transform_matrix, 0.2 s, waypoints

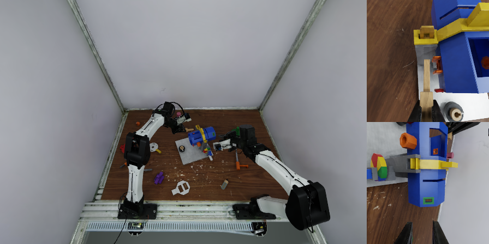R 346 -158 183, 62 53 -58, 59 18 79, 26. L 446 60 136, 10 -66 -75, -97 -23 8, 13. Camera -130 49 910, 64 2 -77, 0 -100 -2
right matrix: -0.522 0.588 0.618 0.346 0.830 0.184 0.526 -0.158 0.195 0.787 -0.585 0.183; gripper: 0.026
left matrix: 0.222 -0.970 0.095 0.446 -0.716 -0.229 -0.659 0.060 0.662 0.078 -0.746 0.136; gripper: 0.013

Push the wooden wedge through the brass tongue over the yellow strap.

right matrix: -0.516 0.603 0.608 0.341 0.835 0.196 0.515 -0.158 0.191 0.773 -0.605 0.172
left matrix: 0.192 -0.976 0.102 0.449 -0.677 -0.207 -0.707 0.049 0.711 0.067 -0.700 0.154; gripper: 0.000
